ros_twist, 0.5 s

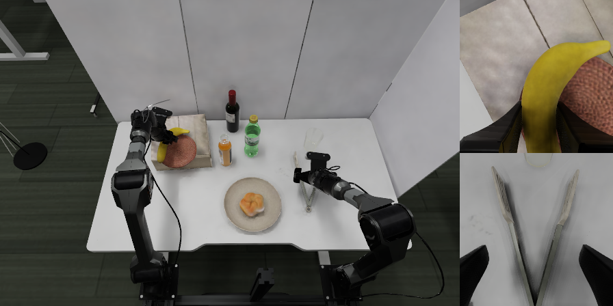R 358 -243 89, 51 -9 -85, -14 -99 2, 99. L 496 330 132, 28 -9 -96, -33 -94 -1, 34. Camera -133 43 1054, 52 3 -85, 2 -100 -2

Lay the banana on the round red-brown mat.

right_twist: {linear: {x: 0.038, y: -0.002, z: -0.103}, angular: {x: 0.02, y: 0.11, z: 0.01}}
right_gripper: {position: 0.099}
left_twist: {linear: {x: 0.000, y: 0.000, z: -0.011}, angular: {x: 0.00, y: 0.00, z: 0.01}}
left_gripper: {position: 0.056}
